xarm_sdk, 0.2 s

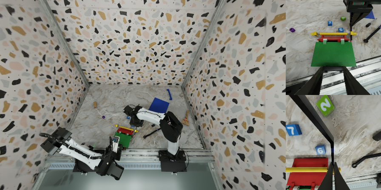R 213 -33 62, 7 -1 -100, -25 -97 -1, 4. L 49 94 90, 74 -19 -64, -24 -97 1, 47. Camera -133 -52 872, 64 -3 -76, 0 -100 4
right.set_servo_cartesian([213.0, -32.7, 61.9, -179.5, -4.2, -14.5])
right.set_gripper_position(34)
left.set_servo_cartesian([48.8, 93.6, 90.1, 178.9, -50.0, -13.0])
left.set_gripper_position(433)

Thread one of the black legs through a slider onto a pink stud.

right.set_servo_cartesian([212.3, -29.5, 61.7, -179.4, -4.7, -13.8])
right.set_gripper_position(0)
left.set_servo_cartesian([48.8, 93.8, 90.1, 179.1, -50.1, -13.2])
left.set_gripper_position(26)
